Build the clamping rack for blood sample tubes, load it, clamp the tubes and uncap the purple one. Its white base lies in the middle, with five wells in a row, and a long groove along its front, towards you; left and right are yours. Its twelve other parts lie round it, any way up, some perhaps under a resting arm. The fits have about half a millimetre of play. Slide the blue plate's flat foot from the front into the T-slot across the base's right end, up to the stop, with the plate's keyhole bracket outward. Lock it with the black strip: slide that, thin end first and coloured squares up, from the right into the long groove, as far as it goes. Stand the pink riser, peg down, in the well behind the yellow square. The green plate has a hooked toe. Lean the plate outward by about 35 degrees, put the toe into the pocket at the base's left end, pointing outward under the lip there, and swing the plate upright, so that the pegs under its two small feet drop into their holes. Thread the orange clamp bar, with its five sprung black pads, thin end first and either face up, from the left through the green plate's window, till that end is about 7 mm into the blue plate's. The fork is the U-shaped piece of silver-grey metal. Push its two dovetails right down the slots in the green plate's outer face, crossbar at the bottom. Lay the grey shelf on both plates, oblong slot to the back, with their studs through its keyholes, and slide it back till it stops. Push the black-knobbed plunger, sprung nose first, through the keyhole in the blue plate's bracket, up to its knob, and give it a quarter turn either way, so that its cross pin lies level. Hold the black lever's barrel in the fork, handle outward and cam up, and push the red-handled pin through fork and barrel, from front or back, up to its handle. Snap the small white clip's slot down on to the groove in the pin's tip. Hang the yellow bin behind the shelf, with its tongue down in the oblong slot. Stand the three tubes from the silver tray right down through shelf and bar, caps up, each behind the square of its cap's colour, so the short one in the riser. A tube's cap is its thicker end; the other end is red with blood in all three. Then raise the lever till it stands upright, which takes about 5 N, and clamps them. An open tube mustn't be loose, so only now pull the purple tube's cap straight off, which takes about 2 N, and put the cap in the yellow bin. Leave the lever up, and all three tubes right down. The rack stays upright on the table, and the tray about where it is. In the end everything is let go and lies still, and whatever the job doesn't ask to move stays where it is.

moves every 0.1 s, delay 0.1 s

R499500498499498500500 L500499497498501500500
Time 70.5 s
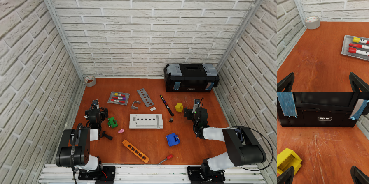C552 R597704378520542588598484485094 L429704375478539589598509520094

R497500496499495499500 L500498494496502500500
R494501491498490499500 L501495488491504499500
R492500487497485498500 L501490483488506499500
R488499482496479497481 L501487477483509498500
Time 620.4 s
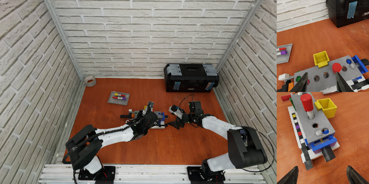C552 R553706358431565533543500590080 L514689362521549585594513469044

L485477517493519521500
L486479517493519520500
L486481517493519520500
L486488517493519520500
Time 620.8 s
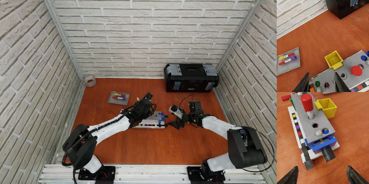C552 R553706358431565533543500590080 L507684370521562576585527455041

L486495518492520522500
L485500517492520522500
L485499518493520522500
L484498519493519521500
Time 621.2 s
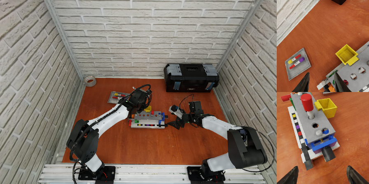C552 R553706358431565533543500590080 L501685377518574565570537439041

L484497520494519521500
L484499521493519520500
L483500520493519521500
L482502520493519521500
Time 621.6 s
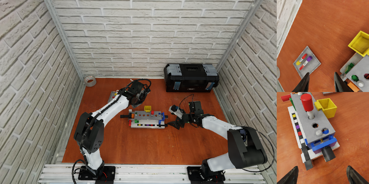C552 R553706358431565533543500590080 L494688384510583555552543426041

L482504519493518521500
L481507520493518521500
L480510521493518521500
L478513522493518522500
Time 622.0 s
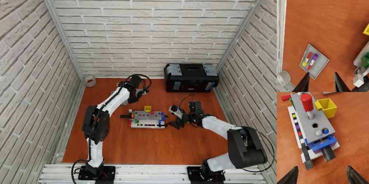C552 R553706358431565533543500590080 L489693391501589545530542415041

L477515522493517522500
L478515522494516522500
L480514520495515520500
L483510517497513517500
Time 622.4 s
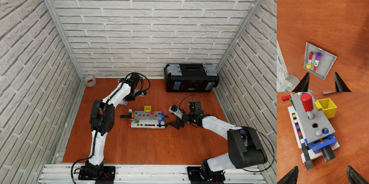C552 R553706358431565533543500590080 L482701398490593536509537408041

L485507514498511514500
L488502513499508511500
L491500512500507509500
L493498512501505508500
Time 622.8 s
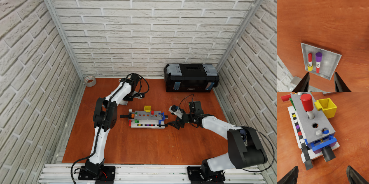C552 R553706358431565533543500590080 L478707401482593532495532405041

L493498510501505507500
L495495509502503505500
L494496508502503505500
L494496509502503505500
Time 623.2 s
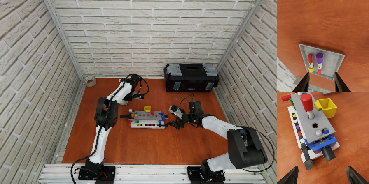C552 R553706358431565533543500590080 L477709403479593531490530405041

L495497510502503505500
L496496510502502504500
L497494508502502503500
L498491507503501502500
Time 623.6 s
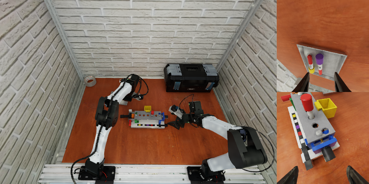C552 R553706358431565533543500590080 L476711404477592531487528405041

L498490506503501502500
L499490506503500502500
L499490506503500502500
L499490506503500501500
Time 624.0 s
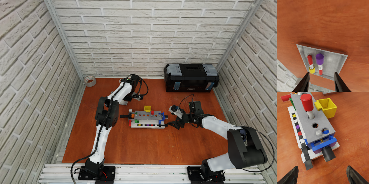C552 R553706358431565533543500590080 L476711404476592531486528405041

L499491505
L499491505
L499492504
L499492504
L499492504
L499492504
L499492504
L499492504
L499492504
L500492504
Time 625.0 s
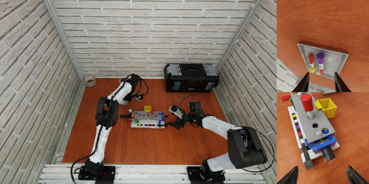C552 R553706358431565533543500590080 L475711404476592531486529405041

L500492504
L500492504
L500492504
L500492504
L500492504
L500493504
L500493503
L500493503
L500493503
L500493503
L500493503
L500493503
L500494503
L500496502
L500497501
L500498500
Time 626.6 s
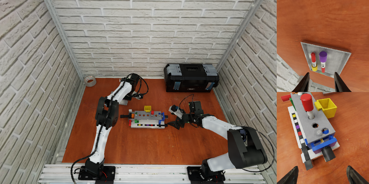C552 R553706358431565533543500590080 L475710405475591533486530406041

L500498500
L499501501
L498504501
L497510502
L496515503500500501500
L496516502
L496517502
L497519501
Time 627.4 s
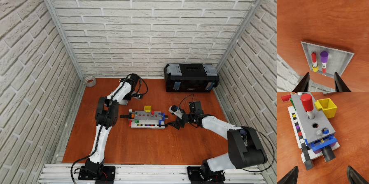C552 R553706358431565533543500590080 L475710406475591534486531406041

L496521500
L496522500
L497518500
L498517501
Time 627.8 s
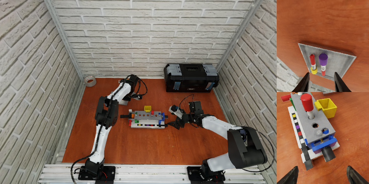C552 R553706358431565533543500590080 L474713407475591533486531406041

L498518500500500501500
L498517499
L498515498
L499510500
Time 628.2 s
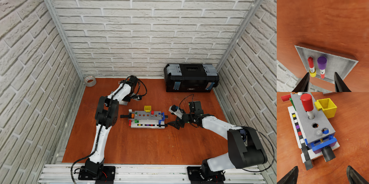C552 R553706358431565533543500590080 L473716407474591534485531406041

L499509500
L499509499
L499510499
L499510499
L499510498
L499510498
L499510498
L499510498
L499510498
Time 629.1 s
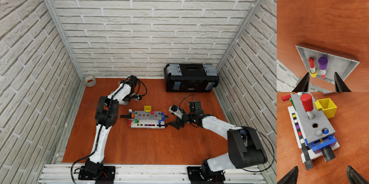C552 R553706358431565533543500590080 L473716407474590534485532406041

L499509498
L499508499
L499508498
L499508498
L499508498
L499508498
L499508498
L499507499
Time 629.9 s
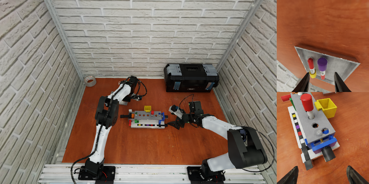C552 R553706358431565533543500590080 L473717407474590534485531406041

L499505499
L500502500
hold
hold
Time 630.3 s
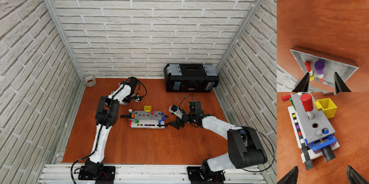C552 R553706358431565533543500590080 L473718407474591533485530406041

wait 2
L500501501
L500502501500499499500
L499504502
L499506502
L499506503
L500505504
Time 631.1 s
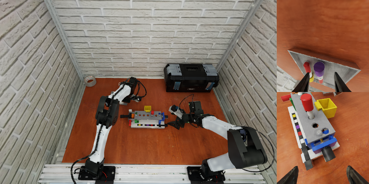C552 R553706358431565533543500590080 L472720407474591533486530406041

L500505504
L500504504
L501502504
L501500503
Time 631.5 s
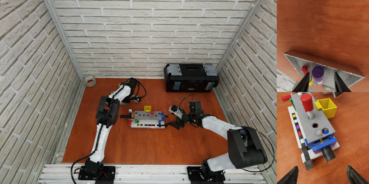C552 R553706358431565533543500590080 L472722407473591532486530405041

L501499503
L501499503
L502499503
L501499503
L502499502
L502499502
L502499502
L501500502
L501499501
L501499502
L502499501
L502499501
L501499502
L501499501
L501499501
L502499501
L502500501
L501499502
L502499501
L502499501
L501499501
L501500501
L501499501
L502499501
L502499501500501499460
L501499501500500499460
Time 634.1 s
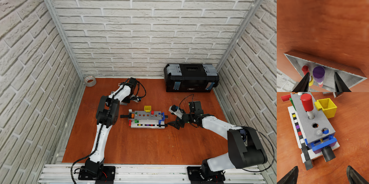C552 R553706358431565533543500590080 L472722408473591533486530406031

L501500501500501499480
L501500501500500499481
L502499501500500499481
L502500501499500498481
R498496499501502499500 L502496501
R496491498502504499500 L502493501
R492482495504508499500 L502486500
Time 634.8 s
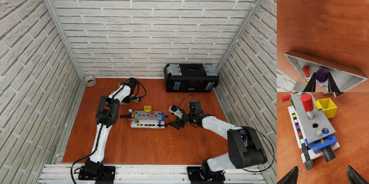C552 R552706357431565533543500590080 L472722408473591533486530406019

R490474493505512499500 L502479500
R486471491507518499500 L502471500
R484470491508523498500 L502466499
R484479491508528498500 L504463498501500497490
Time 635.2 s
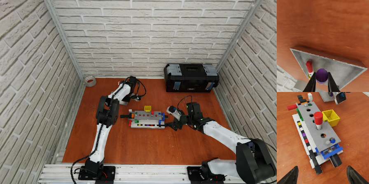C552 R546698352434563541548494587080 L472718409473591532486530406019

R487485496509531498500 L505461496501500496490
R491496499509534499500 L511459495503498491490
R493501501510536499500 L517454495505497486490
R493505502513537500500 L526452494507495480490
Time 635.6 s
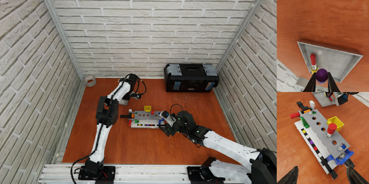C552 R537695344445563555562486577080 L472714408474591531487529405019

R492507504515537501500 L533448494510494475490
R494516505515537502500 L537449493511493471490
R496519506515536503500 L538454492511493470490
R501509509514530505500 L534463495509495475490
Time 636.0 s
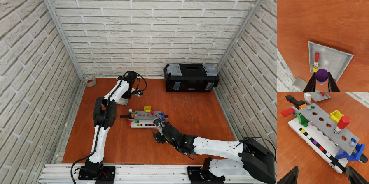C552 R529704339464560571576475560080 L477706406489593535499535406019

R502507509514527507500 L538465494509496474490
R498506508514524508500 L541463493509496471490
R495507505513520507500 L544459488508497468490
R495504505511516507500 L546451488509497466490
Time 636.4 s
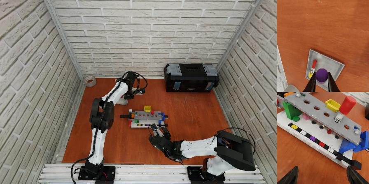C552 R528713337480555581585469543080 L484704403505593537512537408019

R497491509510513508500 L547447487510498464490
R498486510509510508500 L547448484509498464490
R499486509507508507500 L547448481507500463490
R500489507506506505500 L547448479506501463490
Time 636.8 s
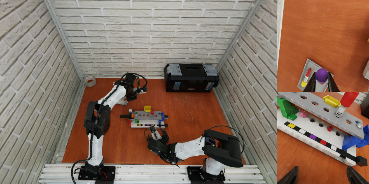C552 R527715338485551585589469534080 L493697398527587541526535410019

R500490506505505503500 L545447475505502463490
R500491505505505503500 L543446472504503463490
R500491505505505503500 L542445468504505463490
R500492505505505502500 L540445465503507463490
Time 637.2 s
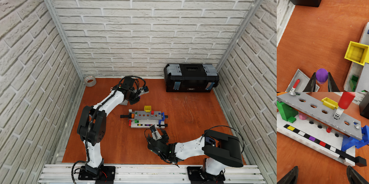C552 R527715338485550585590470533080 L502692389549577542536526410019

R500492505504505502500 L537447461502509464490
R500492505504504502500 L534448460502510465490
R500492505504504502500 L528453469503509472490
R501493505504504501500 L525456470503509475490
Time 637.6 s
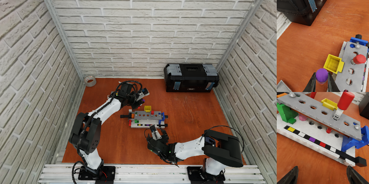C552 R527714338485550586590471532080 L509687378569562538539512409019

R501493505504504501500 L522459472503509477490
R501493505504504501500 L519464470503509479490
R501493505504504501500 L517465474503509481490
R501493505504504501500 L515466479504508483490
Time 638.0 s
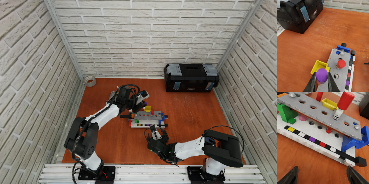C552 R527714338485549586590471532080 L512685371579552534537504407019

R501494504504504501500 L514469479504508485490
R501496503503503501500 L514471478503508486490
R501498501 L514472477503509487490
L514473476502510487490
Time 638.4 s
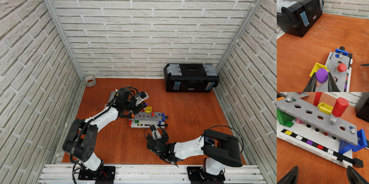C552 R528713339488547587591470529080 L513684370582546535538503407019

L515475475501511487490
L515478474500511488490
L515478475499511489490
L515478475499512490490
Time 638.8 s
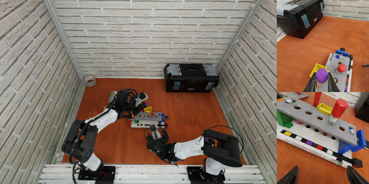C552 R528713339488546588591470528080 L513684369583543537539504408019

L515478475498512490490
L515478475498512490490
L515478475498512491490
L515478475498512491490
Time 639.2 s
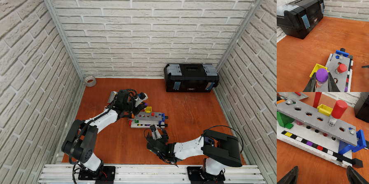C552 R527713339488546588592471528080 L513684369583542537539504408019

L515478475498512491490
L515478475498512491490
L515478475498512491490
L515478475498512491490
L515479476499512491490
L514483477498511492490
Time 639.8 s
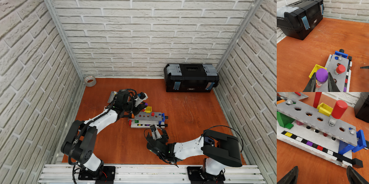C552 R527713339488546588592471528080 L513682368584541536538503408019

L512489482498510494490
L503494496501504497490
L496497505
L494498508504498500490
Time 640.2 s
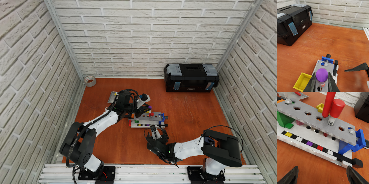C552 R527713339488546588592471528080 L518679361590536524527496404019

L494498510504497501490
L493498510505497501490
L493498511505497501490
L493498511505497501490
L494498510505497501490
L494498511505497501490
L493498511505496501490
L493498511505496501490
L493498511505496501490
L493498511505496501490
L493498511505496501490
L495498510505497501490
L495498509505497501490
